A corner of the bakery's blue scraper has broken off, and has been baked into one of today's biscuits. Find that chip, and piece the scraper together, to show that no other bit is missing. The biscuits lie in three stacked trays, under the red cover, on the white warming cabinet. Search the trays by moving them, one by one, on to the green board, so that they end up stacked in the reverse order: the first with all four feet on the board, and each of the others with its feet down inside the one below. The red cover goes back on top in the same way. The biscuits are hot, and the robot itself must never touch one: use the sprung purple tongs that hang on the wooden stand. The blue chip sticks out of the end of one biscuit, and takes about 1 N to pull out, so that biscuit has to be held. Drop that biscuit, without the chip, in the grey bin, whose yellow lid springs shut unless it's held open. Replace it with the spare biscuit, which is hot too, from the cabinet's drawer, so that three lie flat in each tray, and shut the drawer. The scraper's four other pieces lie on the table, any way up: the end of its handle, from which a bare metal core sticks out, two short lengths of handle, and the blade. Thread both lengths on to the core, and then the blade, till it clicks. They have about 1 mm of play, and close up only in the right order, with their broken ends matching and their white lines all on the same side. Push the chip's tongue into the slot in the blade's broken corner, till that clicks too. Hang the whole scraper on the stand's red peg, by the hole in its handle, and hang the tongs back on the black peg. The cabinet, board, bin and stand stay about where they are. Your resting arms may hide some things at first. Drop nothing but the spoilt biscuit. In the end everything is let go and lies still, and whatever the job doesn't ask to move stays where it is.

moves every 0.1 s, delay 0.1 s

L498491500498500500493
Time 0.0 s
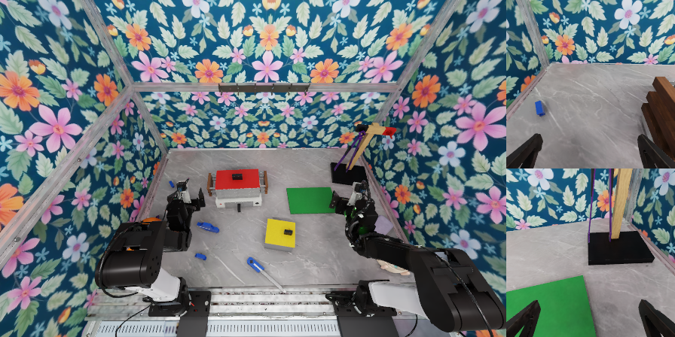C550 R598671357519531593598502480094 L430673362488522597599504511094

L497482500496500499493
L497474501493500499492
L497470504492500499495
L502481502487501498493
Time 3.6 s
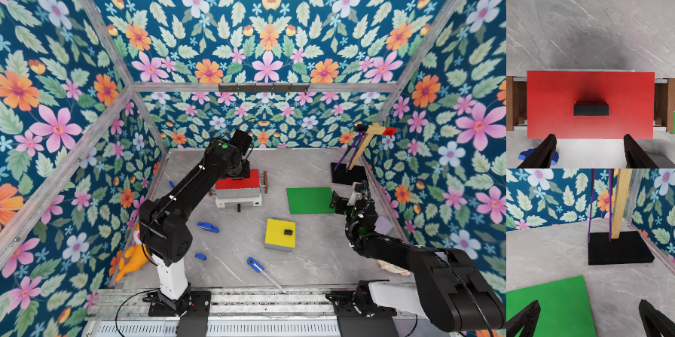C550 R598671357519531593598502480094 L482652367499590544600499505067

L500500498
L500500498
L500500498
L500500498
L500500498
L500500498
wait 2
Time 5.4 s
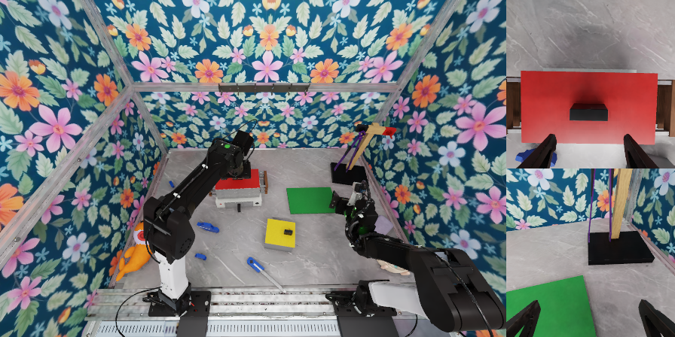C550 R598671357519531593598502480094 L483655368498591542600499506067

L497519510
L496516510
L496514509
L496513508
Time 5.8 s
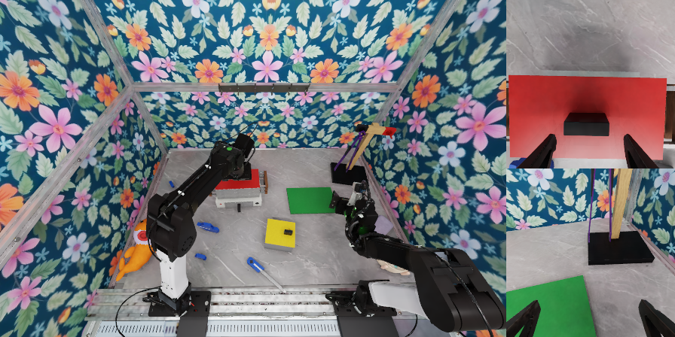C550 R598671357519531593598502480094 L483659370498591542600499506067

L496514507
L496515506
L496515506
L496512505
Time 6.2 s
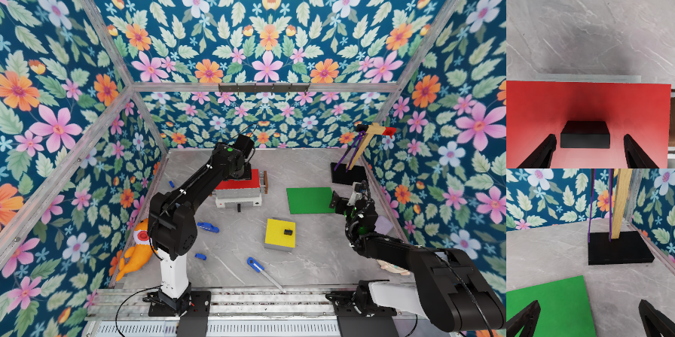C550 R598671357519531593598502480094 L483661372498591542600499506067

L495510504
L495508503
L495507502
L496507501
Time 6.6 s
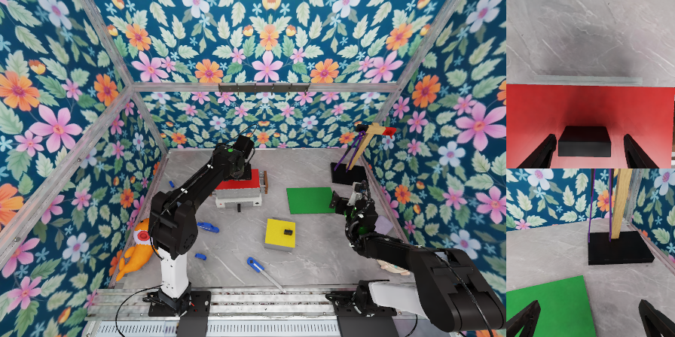C550 R598671357519531593598502480094 L483662372498590543600499506067

L496507501
L496507501
L496507501
L496507501
L496506501
L498503501
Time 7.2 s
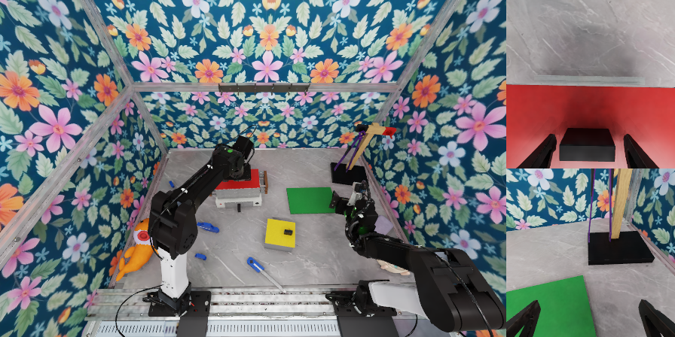C550 R598671357519531593598502480094 L482664373498591542600500506067

hold
hold
hold
hold
L500500500500500500460
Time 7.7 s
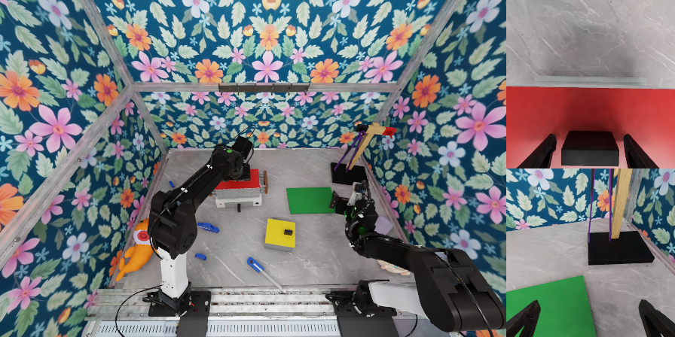C550 R598671357519531593598502480094 L482664373498591542600500506067

L500500500500500500460
L500500500500500500460
L500500500500500500460
L500500500500500500460
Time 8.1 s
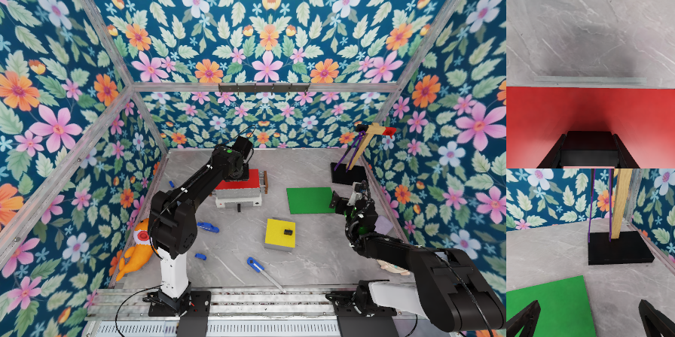C550 R598671357519531593598502480094 L482664373498591542600499505044

L500500500500500500460
L500492499
L500484499
L499476500
L499469501
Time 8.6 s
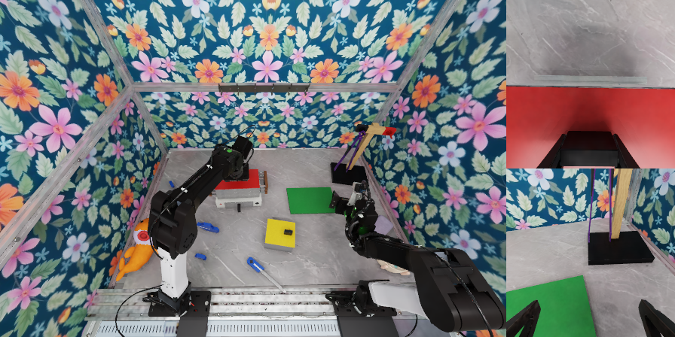C550 R598671357519531593598502480094 L482663373498591541600500505044

L490463503501499500490
L481462503500497500490
L469466505500495501490
L462470506499493501490
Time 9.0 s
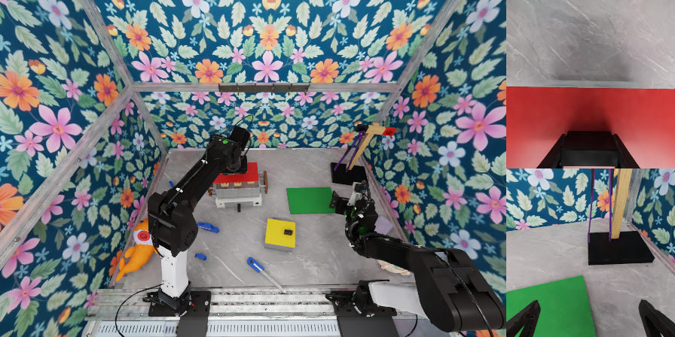C550 R598671357519531593598502480094 L479653375498590543600498507044

L462475506498494501490
L462478508498493501490
L462481509499493501490
L461483508499492501490
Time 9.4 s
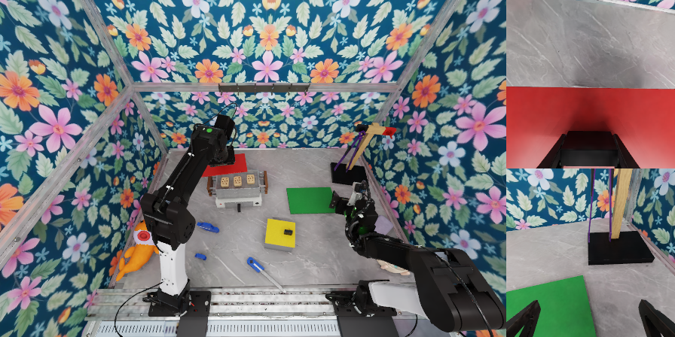C550 R598671357519531593598502480094 L467646379494590543599499516044

L460488510499491501490
L460492513499490500490
L462495513500490500490
L464503514500490500490
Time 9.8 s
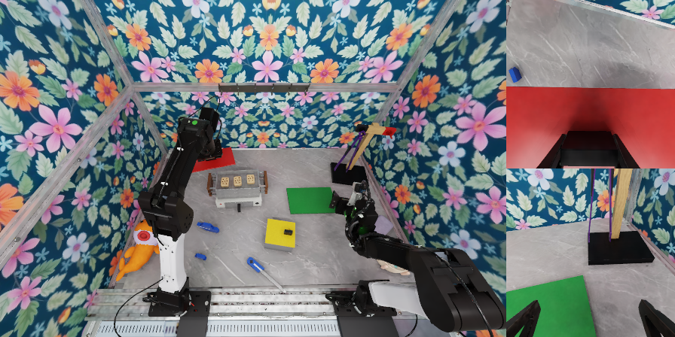C550 R598671357519531593598502480094 L453644385489591541596500527044

L466508515500489500490
L468509518501488500490
L472515520502488500490
L474519519502487500490
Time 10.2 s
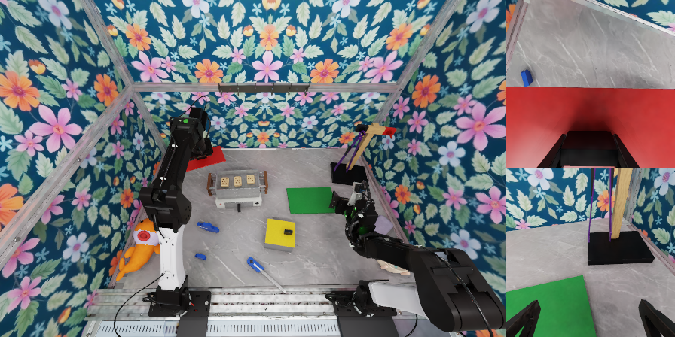C550 R598671357519531593598502480094 L442650390485591538593500537044

L476521519503487500490
L480527521503486501490
L482532522503487501490
L485535521503487502490
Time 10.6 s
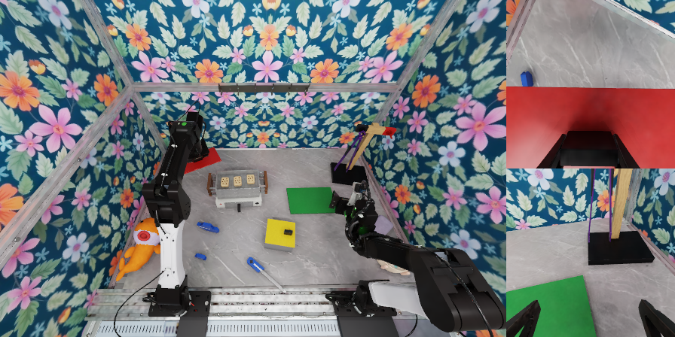C550 R598671357519531593598502480094 L435659395482592534588500547044

L489536520504488502490
L491535520505488502490
L493535520506488502490
L495535521506489502490
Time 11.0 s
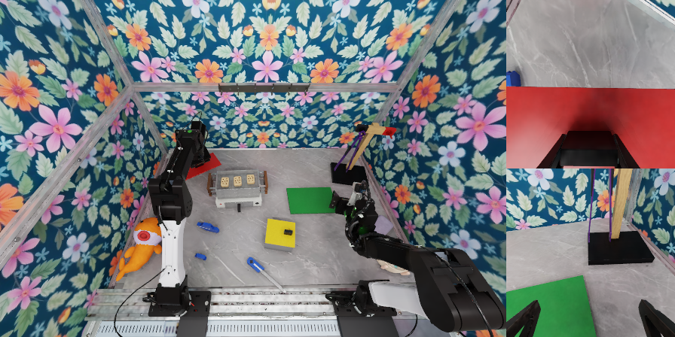C550 R598671357519531593598502480094 L433673399479593531584501555044

L497536519505490502490
L499533517505491502490
L500521513505493502490
L500516511505494502490
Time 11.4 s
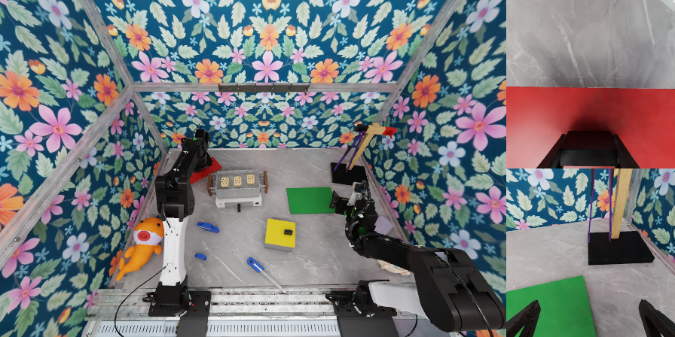C550 R598671357519531593598502480094 L432687402476592530579501561044

L501511510505496502490
L501512509504496502490
L502513507503497502490
L502512506502497503490
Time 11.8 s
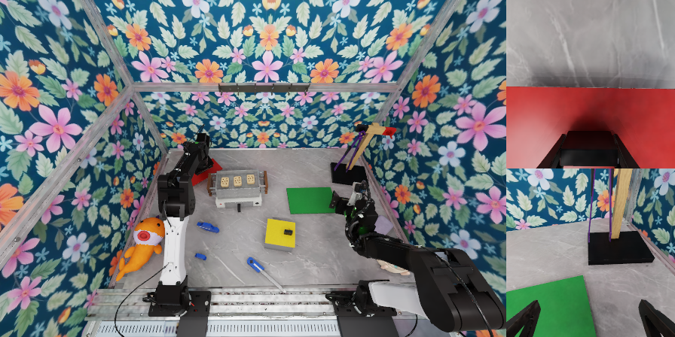C550 R598671357519531593598502480094 L432692404476592531577499563044

L502509504502497503490
L502507504502498503490
L502506504502498502490
L501506504502498502490
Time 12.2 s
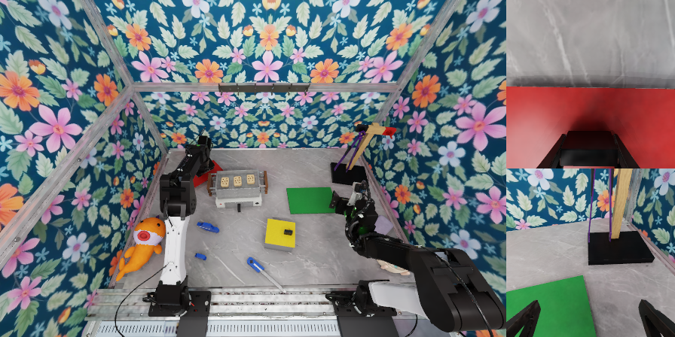C550 R598671357519531593598502480094 L432696404475592531577499564044

L501507503502498502490
L501505502502498502490
L502503501
L503502500
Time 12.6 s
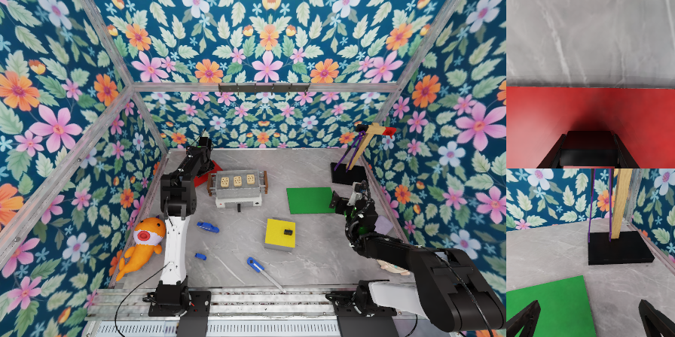C550 R598671357519531593598502480094 L431698406473591532576500565044

L504502499
L504502499
L504502499
L503502499
L504502499
L503502499
L503502499
L504502499
L503502499
L503502499
L503502499
L503502499
L503502499
L503502499
L503502499
L504502499
L504502499
L503502499
L504502499
L503502499
L503502499
L504502499
L504502499
L503502499
L503502499
L504502499
L504502499500499500520
L503502499500499500520
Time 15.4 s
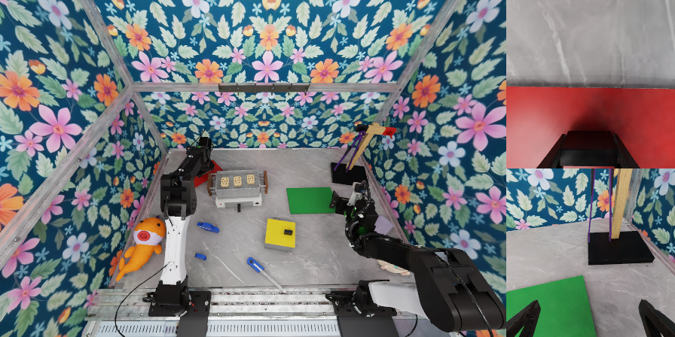C550 R598671357519531593598502480094 L431698406473591533576500565044

L504502499500499500518
L503500499
L502499500
L502499500
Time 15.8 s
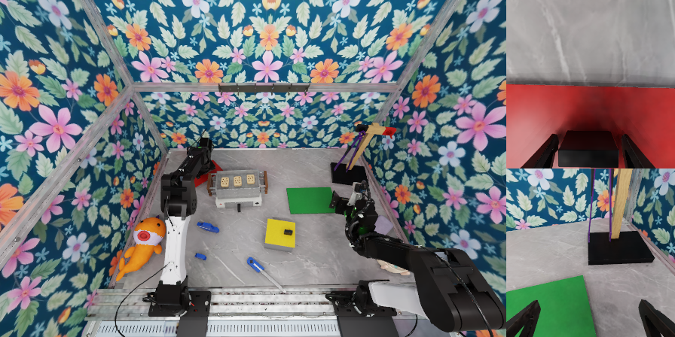C550 R598671357519531593598502480094 L432698405473591532576499566062

R490491501498499500483 L503488498
R480483502496498500483 L504477497
R468476504494497501477 L505467495
R464475505493498501485 L506457495
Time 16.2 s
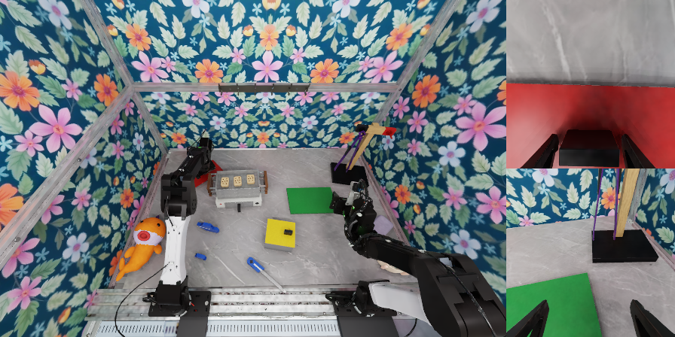C550 R594668357516533593598502483074 L432698405473591531575500566062

R474489501491501501492 L506457497
R476499498488502500487 L505454497502501501495
R474500498487502499487 L505452495502502501495
R469494501489501500493 L505449495503502501500
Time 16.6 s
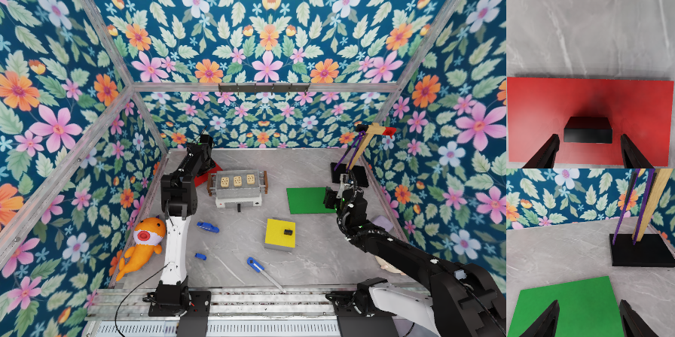C550 R582663359511539591599502487054 L433693404473592530576501565059

R466493502489500500488 L506445493504504501492
R466499501487501499488 L508442492504505501492
R466501500486501499493 L509443491504507501495
R464501501487501499489 L511447487504509501492
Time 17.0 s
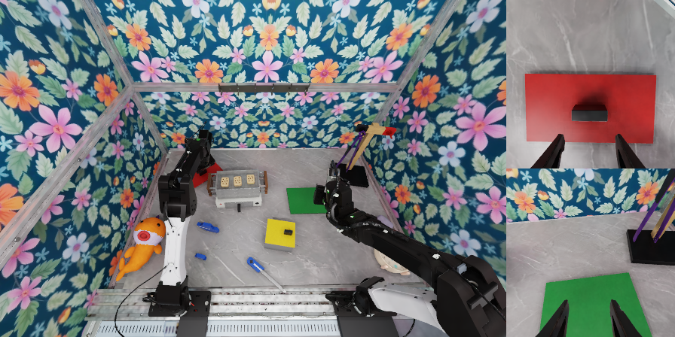C550 R568659360506548588600502492039 L434685403473591531577501564050

R465500501487501499490 L513449484504511500492
R465501500487501498495 L513452482504511500500
R464501500488500498500 L514454483505512500493
R464501500488500498500 L515458483506513501493
